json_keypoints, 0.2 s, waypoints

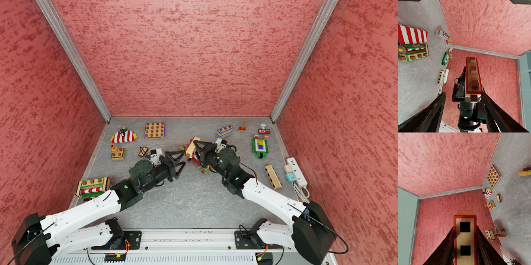R 314 -32 274, 73 68 -9, -16 5 -99, 31. L 252 21 266, 67 -73 -15, 20 -1 98, 63. Camera -122 -36 893, 63 -1 -77, -1 -100 1
{"right": {"points": [226.3, -113.5, 284.3, 318.1, -33.4, 299.1, 309.9, -31.1, 248.6]}, "left": {"points": [171.9, 108.3, 283.3, 260.4, 20.3, 306.3, 243.9, 21.3, 225.4]}}

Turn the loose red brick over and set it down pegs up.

{"right": {"points": [226.3, -113.5, 284.4, 316.9, -33.1, 292.3, 311.0, -31.4, 255.6]}, "left": {"points": [172.4, 104.0, 292.0, 256.5, 12.8, 318.8, 241.7, 12.8, 237.2]}}
